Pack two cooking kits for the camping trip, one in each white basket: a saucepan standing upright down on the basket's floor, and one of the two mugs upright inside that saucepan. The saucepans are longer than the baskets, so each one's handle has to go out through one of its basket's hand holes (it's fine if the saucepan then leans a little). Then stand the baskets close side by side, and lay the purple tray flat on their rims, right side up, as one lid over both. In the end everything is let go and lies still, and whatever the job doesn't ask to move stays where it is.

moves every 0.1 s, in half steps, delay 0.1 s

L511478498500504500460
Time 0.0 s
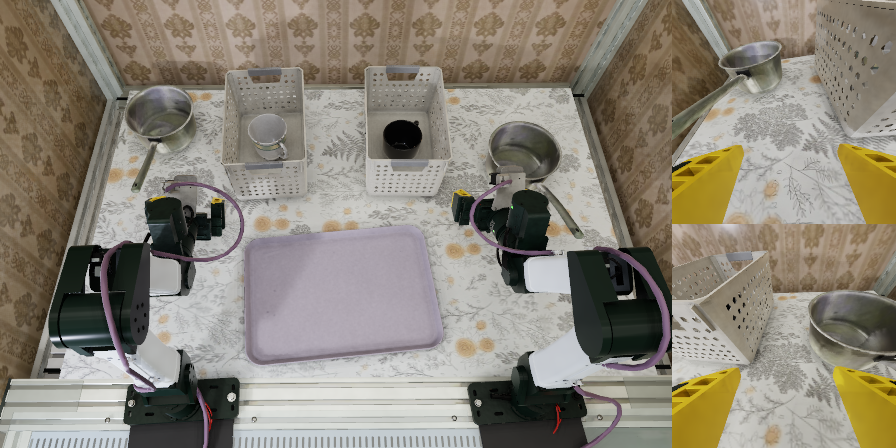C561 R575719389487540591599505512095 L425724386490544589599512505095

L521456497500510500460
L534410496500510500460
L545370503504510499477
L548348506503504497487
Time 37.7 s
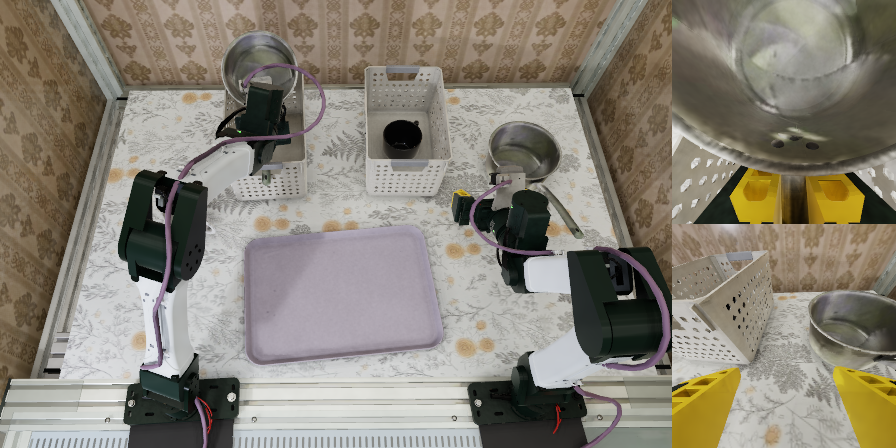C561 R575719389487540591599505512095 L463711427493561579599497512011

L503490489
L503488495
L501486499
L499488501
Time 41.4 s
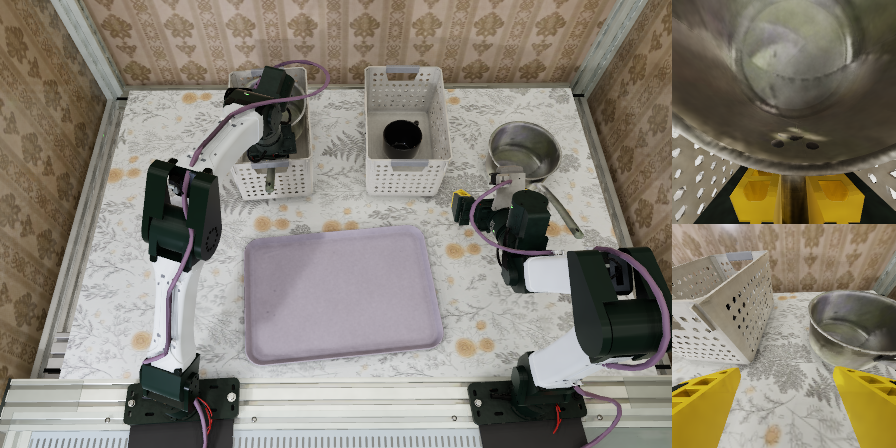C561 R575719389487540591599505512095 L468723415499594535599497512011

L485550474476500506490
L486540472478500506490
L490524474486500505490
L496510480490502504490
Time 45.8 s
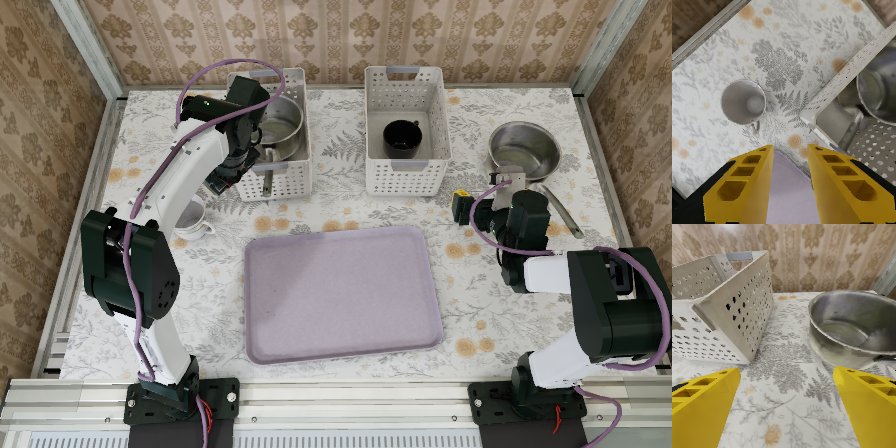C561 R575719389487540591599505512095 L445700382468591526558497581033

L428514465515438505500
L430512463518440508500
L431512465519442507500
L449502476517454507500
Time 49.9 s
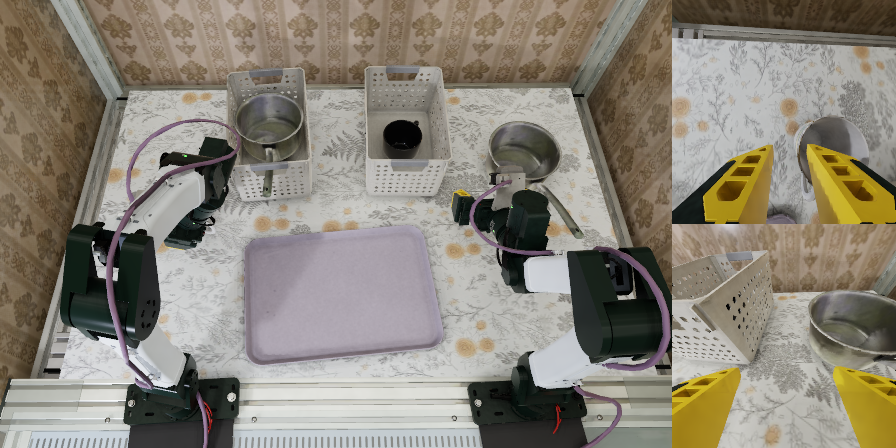C561 R575719389487540591599505512095 L423717364447584511501487599033

L506534516
L506534516
L505534517
L506532516
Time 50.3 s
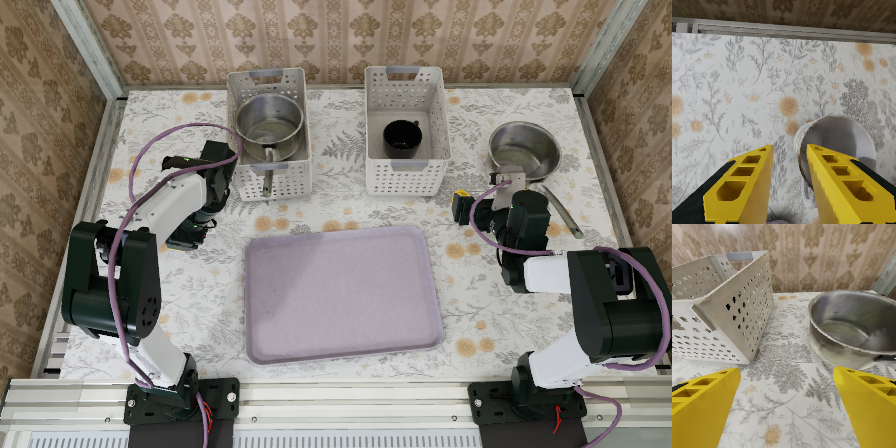C561 R575719389487540591599505512095 L423720364447584511501488599033

L506526516
L506520516
L506516516
L505516514
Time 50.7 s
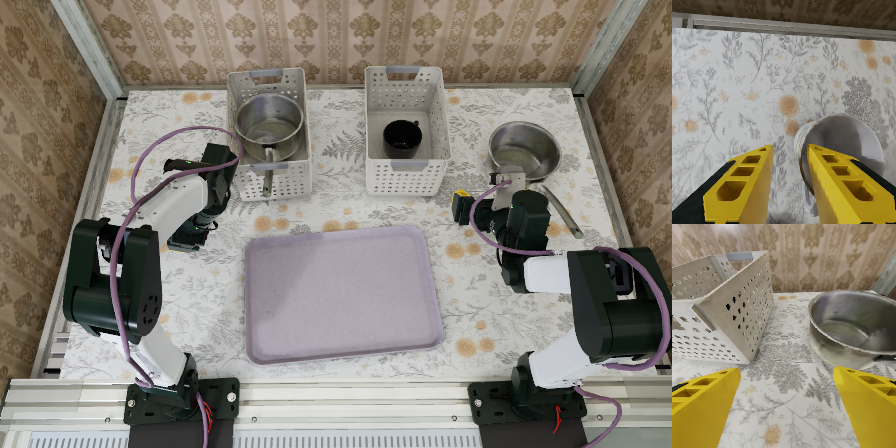C561 R575719389487540591599505512095 L423722365447584511501487599033

L504514510
L504508507
L503504503
hold
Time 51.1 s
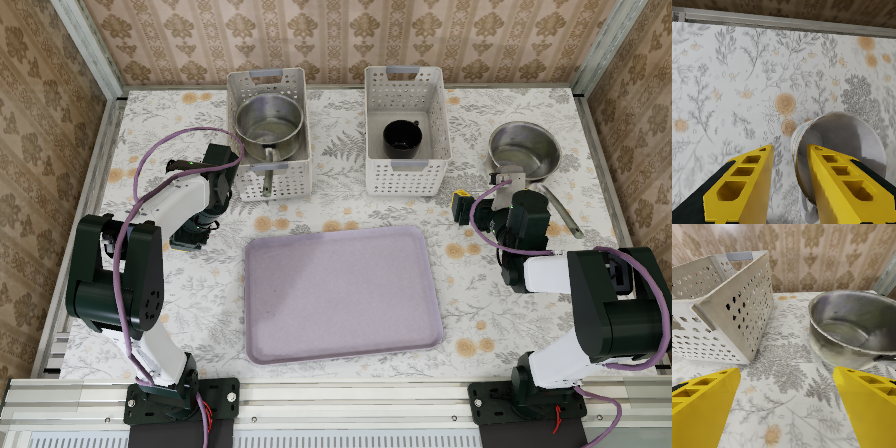C561 R575719389487540591599505512095 L423723366447584512501486599033

hold
hold
hold
L501500499499500499467
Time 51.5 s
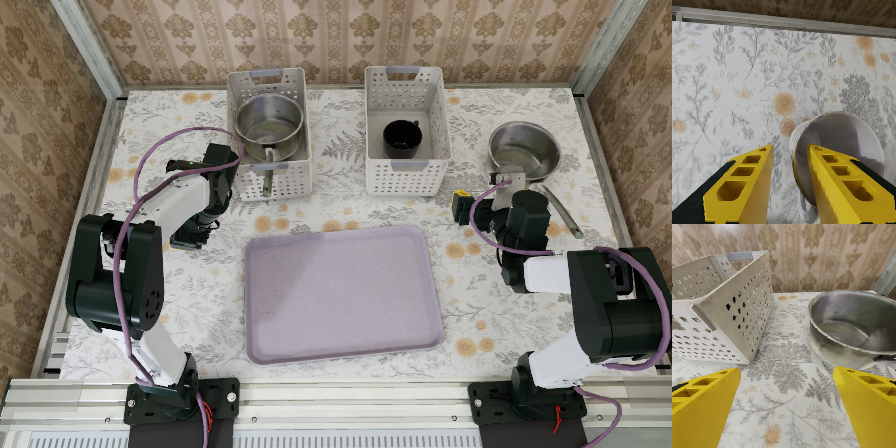C561 R575719389487540591599505512095 L423723366447584513501486599033

L501500499499500499467
L501500499499500499487
L503502497499500499493
L503500497499500499493
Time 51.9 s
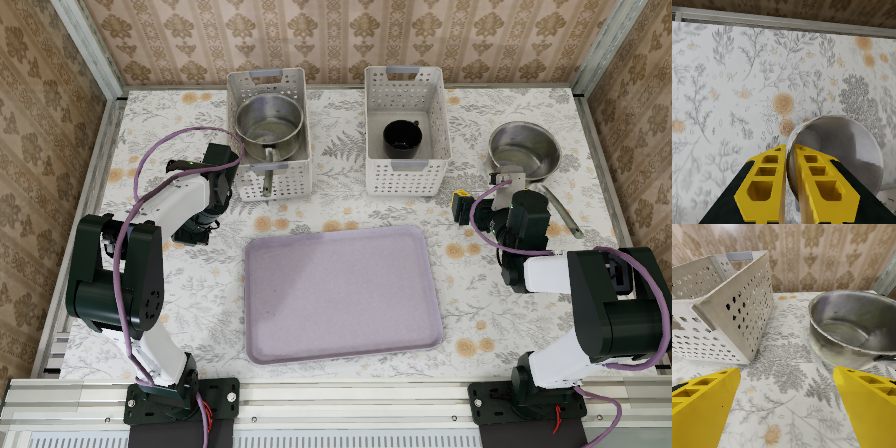C561 R575719389487540591599505512095 L423723367447584513501485599007

L502502496499500499493
L502502496
L502502496
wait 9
L500474497
L500446497
L498404494500510494493
L492362499508518491493
L484334512520530490493
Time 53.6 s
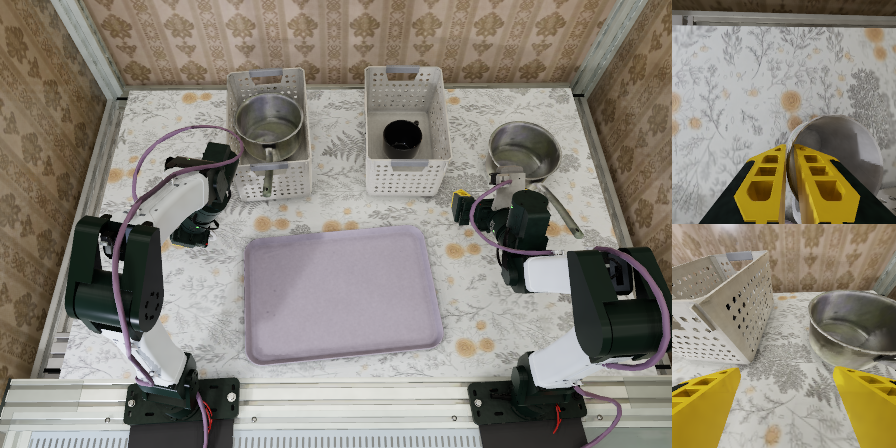C561 R575719389487540591599505512095 L424718363452587509504492600007

L479328516529538490493
L490350533526548496493
L501370552523552499493
L514392582523552501493
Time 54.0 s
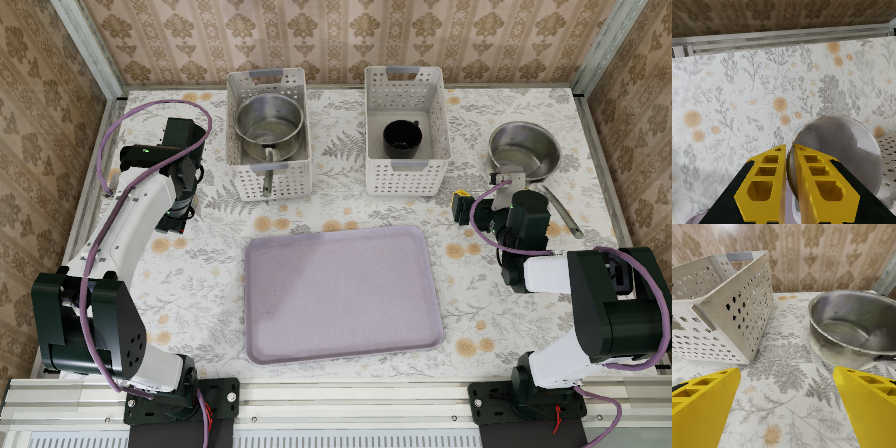C561 R575719389487540591599505512095 L423699365462589524522484596007

L520402598525548504493
L521414599524540506493
L523426608522536507493
L527430612525534507493
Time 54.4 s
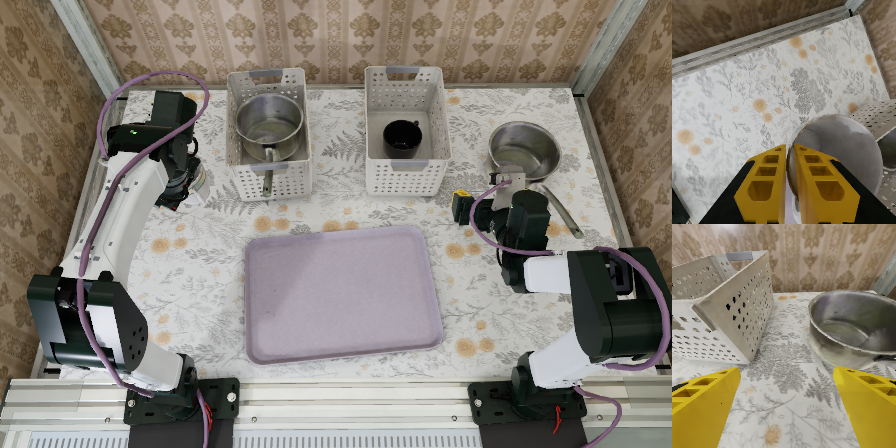C561 R575719389487540591599505512095 L426692375469589533542482589007

L531430619528534507493
L524432599529524506493
L531432604534526505493
L534430611534528505493
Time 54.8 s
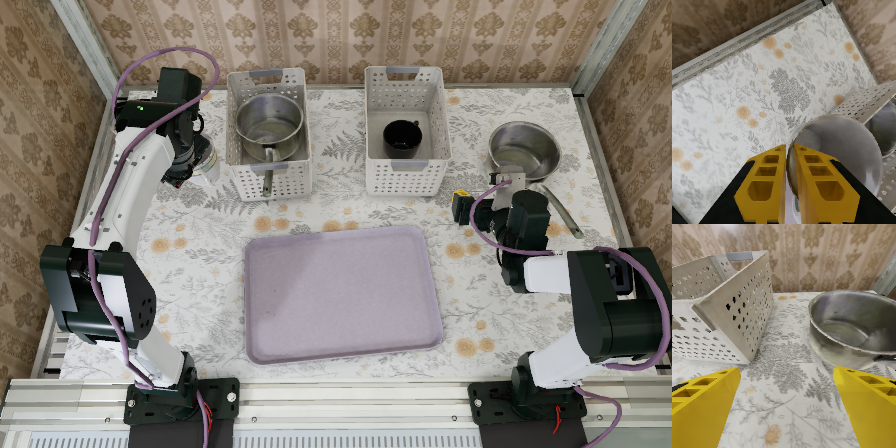C561 R575719389487540591599505512095 L430691384473589536555483582007

L541426627537530505493
L536428613535524504493
L540430611537526502493
L550430616540528502493
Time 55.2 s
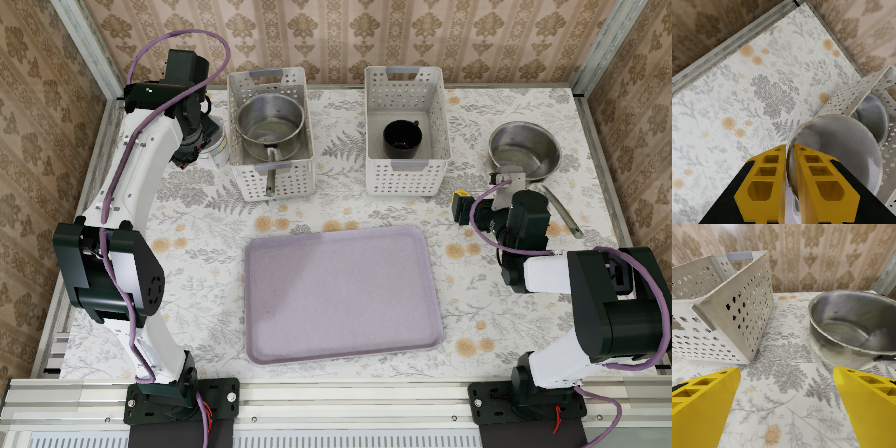C561 R575719389487540591599505512095 L433689394476588540565484575008

L560428631541534501493
L556432614540528500493
L560434615540530500493
L554434612540530502493
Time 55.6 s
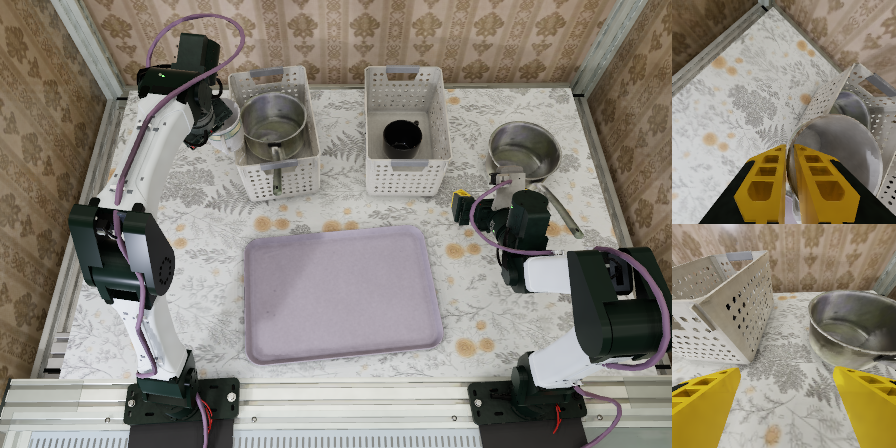C561 R575719389487540591599505512095 L439688405482587547575481564008

L556434624541532504493
L546436603537524502493
L549440601538524504493
L549444598538524504493
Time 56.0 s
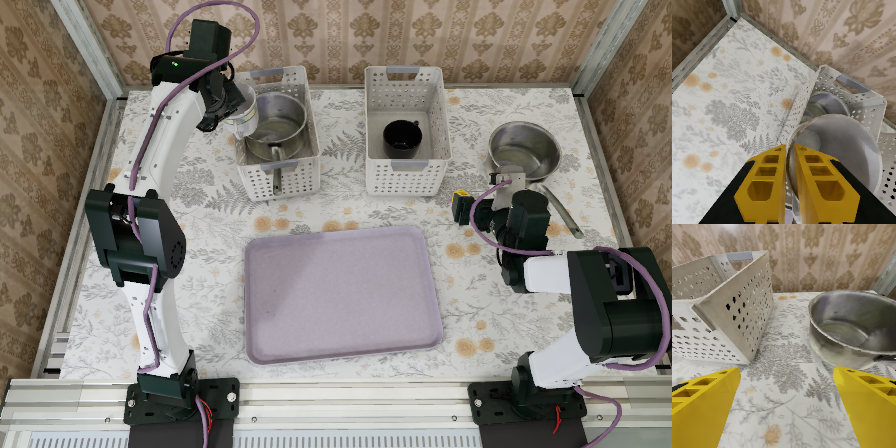C561 R575719389487540591599505512095 L445688415487584552583480552008

L552444601538526504493
L549436601540524502493
L536424583540516500493
L532418576541514498493
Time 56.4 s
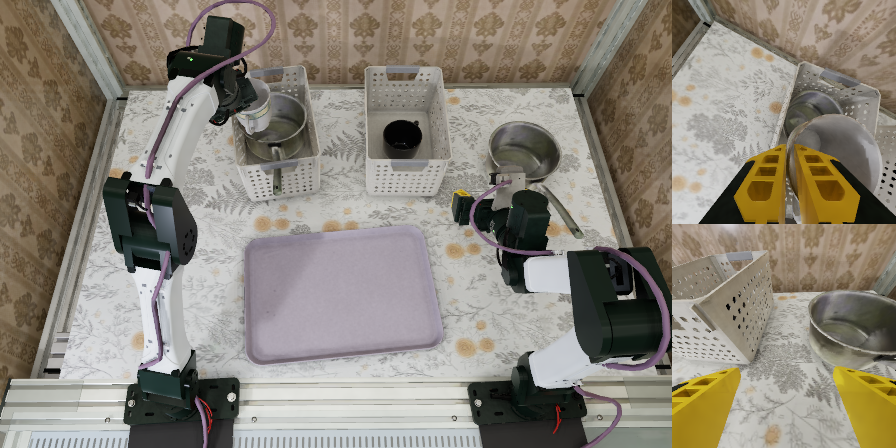C561 R575719389487540591599505512095 L450691423492584554589482542008

L530420570541512498493
L532422573541512498493
L531426571538510498493
L531426568538510498493
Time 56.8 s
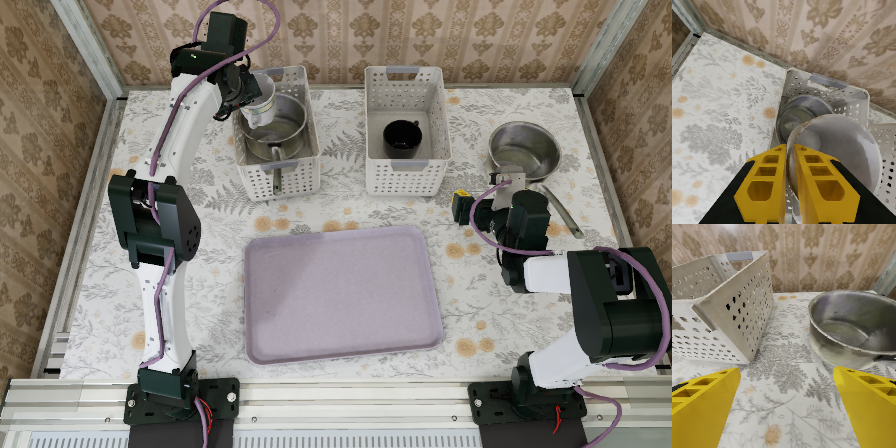C561 R575719389487540591599505512095 L452691426494582557591482536008

L530424567538508498493
L529426563538508498493
L529424565539508495493
L525424558537506497493
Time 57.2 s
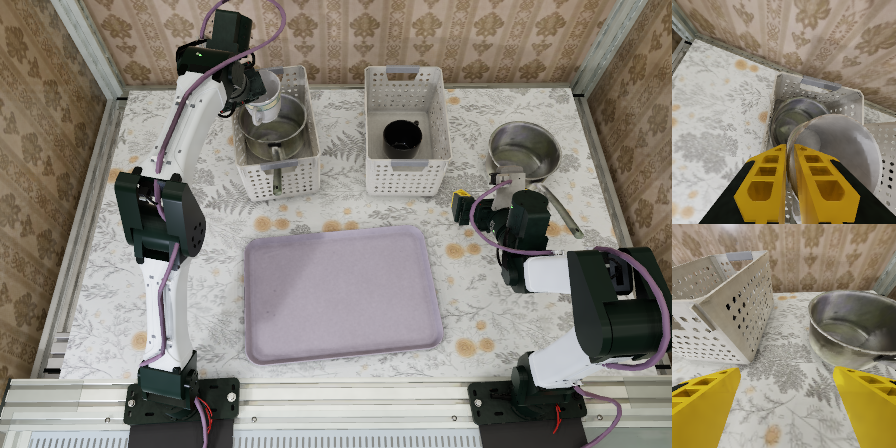C561 R575719389487540591599505512095 L454691428495581558593483532008

L521422556537504494493
L518422551536502495493
L517420549536500495493
L517420549536500495493
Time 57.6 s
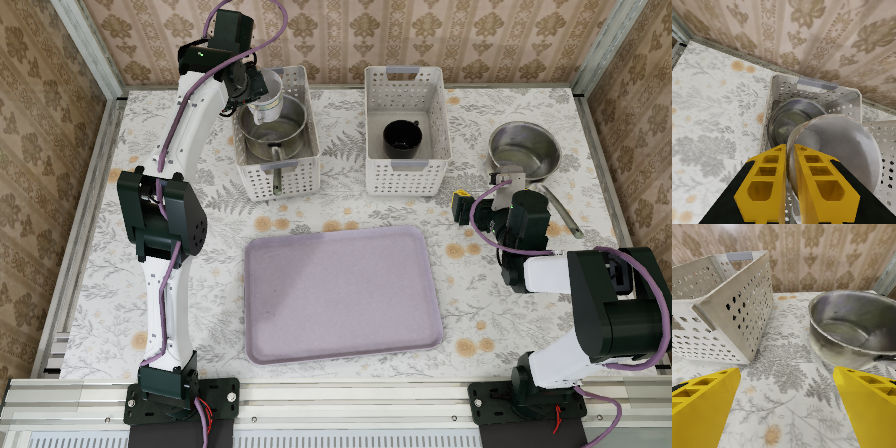C561 R575719389487540591599505512095 L455691429496581558594482531008

L517422549536500495493
L516432545533500495493
L509448537527500495493
L504464529519498497493
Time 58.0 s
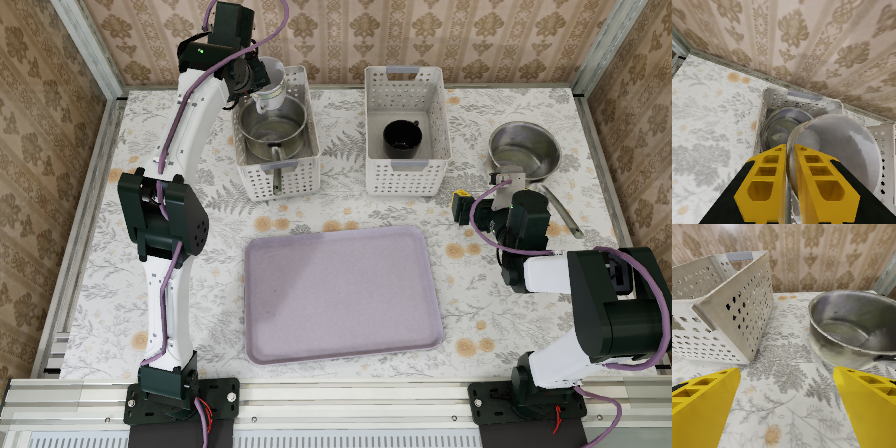C561 R575719389487540591599505512095 L457685433498576566593478528008

L500474518514498498493
L498480513510498499493
L498492507
L496498501
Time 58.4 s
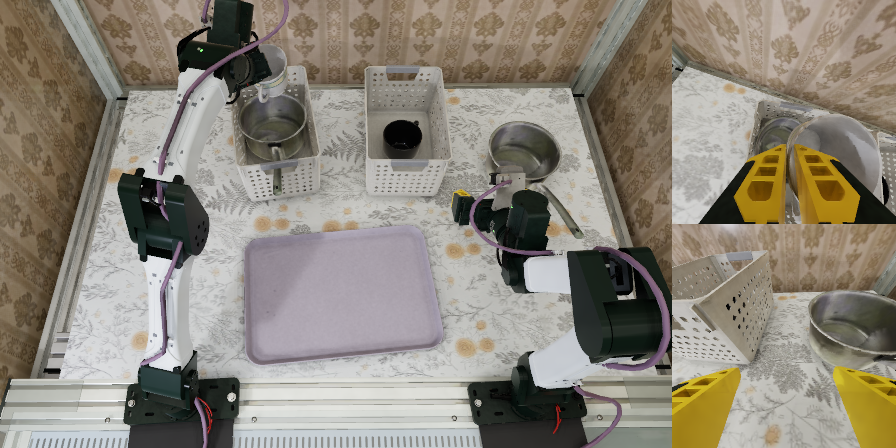C561 R575719389487540591599505512095 L458682436499571570593475526008

L496502498
L496502498
L496502498
L495502497
L497502497
L497502497
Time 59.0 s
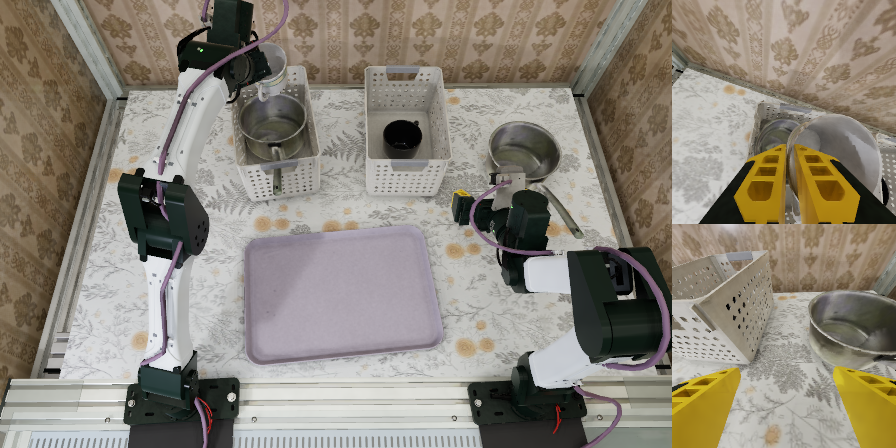C561 R575719389487540591599505512095 L457682436499571570593475527008

L497502497
L497502497
L499504499
L500502497
hold
L500502497
L503514497497492497493
L507524496496484496493
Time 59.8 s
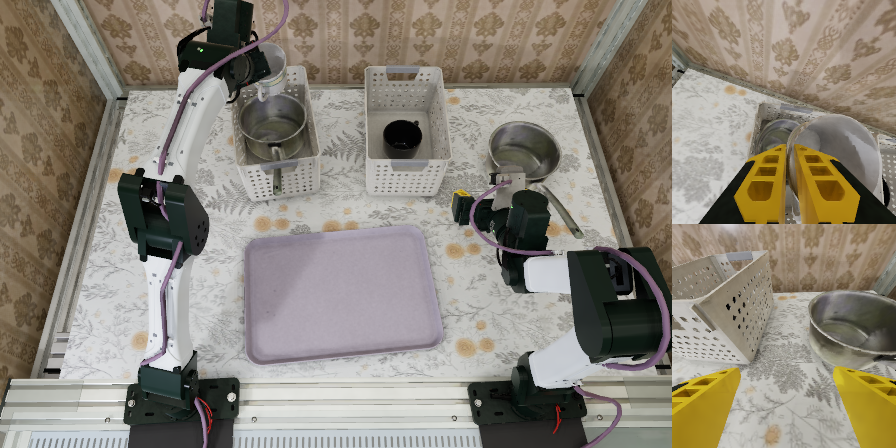C561 R575719389487540591599505512095 L457682436498571570593476527008

L510548496492476494493
L517566498488472492493
L511590501482478495493
L503614500475484498493
